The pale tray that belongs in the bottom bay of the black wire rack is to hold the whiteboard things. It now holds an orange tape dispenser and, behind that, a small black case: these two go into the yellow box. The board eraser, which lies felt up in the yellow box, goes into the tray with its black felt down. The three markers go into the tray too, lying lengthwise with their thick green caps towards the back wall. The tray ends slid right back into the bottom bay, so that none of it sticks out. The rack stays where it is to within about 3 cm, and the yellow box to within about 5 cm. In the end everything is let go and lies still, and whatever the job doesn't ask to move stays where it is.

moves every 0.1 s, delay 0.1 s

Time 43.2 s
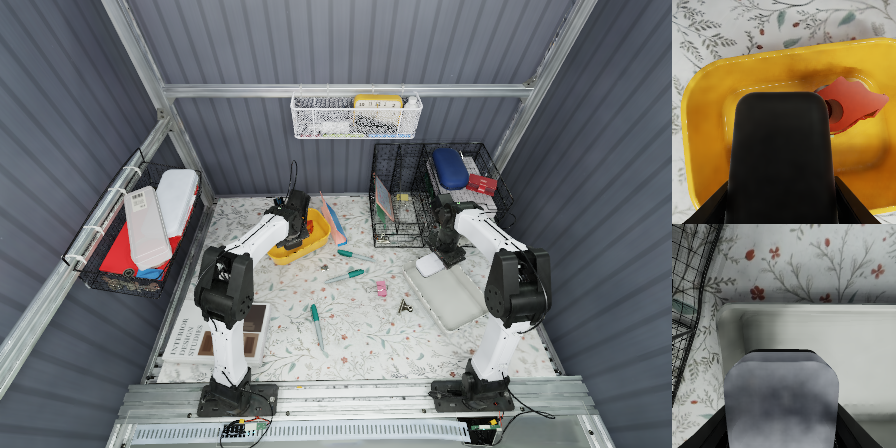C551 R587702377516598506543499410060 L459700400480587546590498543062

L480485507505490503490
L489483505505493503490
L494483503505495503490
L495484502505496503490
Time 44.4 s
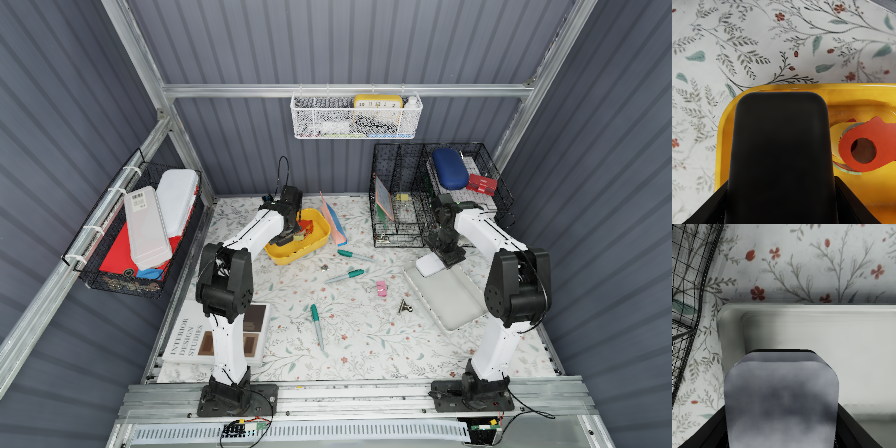C551 R587702377516598507543499410060 L452699403471585544584501554062

L501493500
L501496500
hold
L501502500
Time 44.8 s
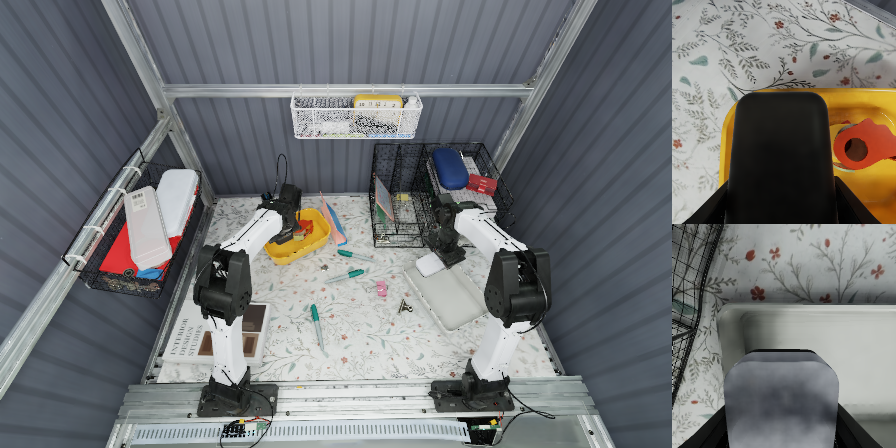C551 R587702377516598507543499410060 L452697403472584546584499554062

L501502500
L501502500
L500502500
L501502500
L501502500
L501502500
hold
L501502500
R499513500 L500516500
R499526500 L499530501
R498538499499501500490 L498544501
R498545497 L499553502499502500490
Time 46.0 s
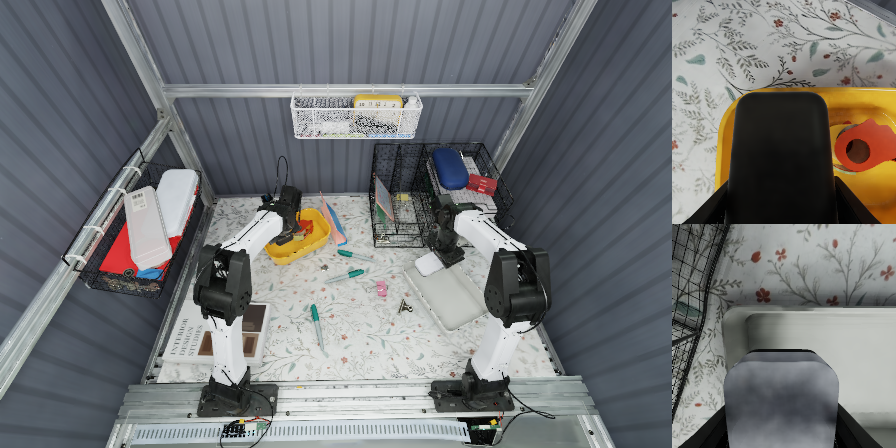C551 R587705378516598508543501410060 L452699403472584546584499554062

R498539499 L500550504
R498531500 L500545506
R498523501 L499537505
R498521499 L498532505
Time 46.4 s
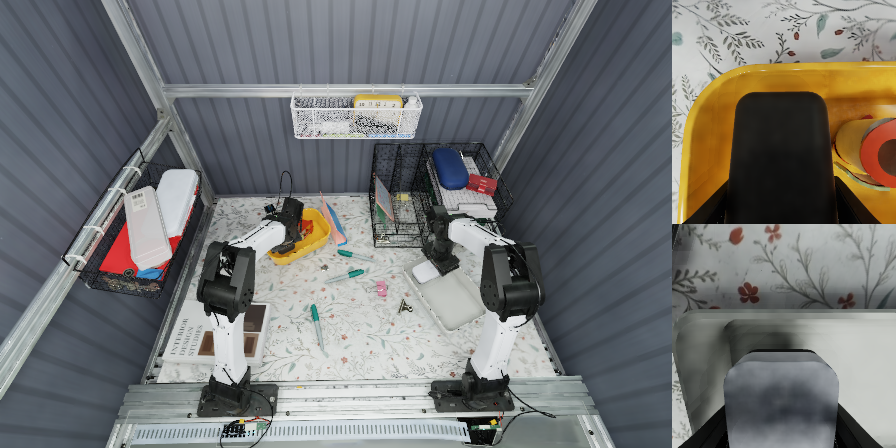C551 R587715378516598507543499410060 L452711403472584546585499553062

R499517497 L498525503
R499513495 L498522501
R499509494 L497520499
R499508493 L497519497497501501490
